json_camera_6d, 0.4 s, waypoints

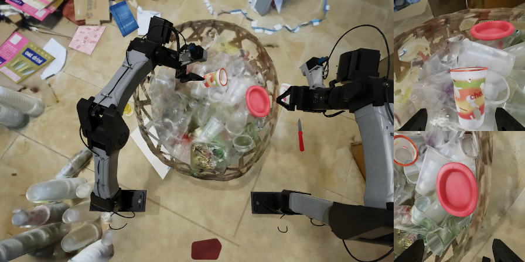R 292 -95 593, -36 -10 93, 93 2 36, 74. L 19 -228 680, 87 11 48, -9 99 -6, 76. Camera 964, -1 -25 -97
{"right": {"position": [0.292, -0.095, 0.593], "rotation": [0.058, -0.995, -0.084, 0.932, 0.024, 0.362], "gripper": 0.074}, "left": {"position": [0.019, -0.228, 0.680], "rotation": [0.484, -0.009, -0.875, -0.095, 0.993, -0.063], "gripper": 0.076}}

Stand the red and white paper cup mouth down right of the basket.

{"right": {"position": [0.292, -0.095, 0.593], "rotation": [0.058, -0.995, -0.084, 0.932, 0.024, 0.363], "gripper": 0.074}, "left": {"position": [0.027, -0.216, 0.685], "rotation": [0.436, -0.035, -0.899, -0.117, 0.989, -0.095], "gripper": 0.077}}
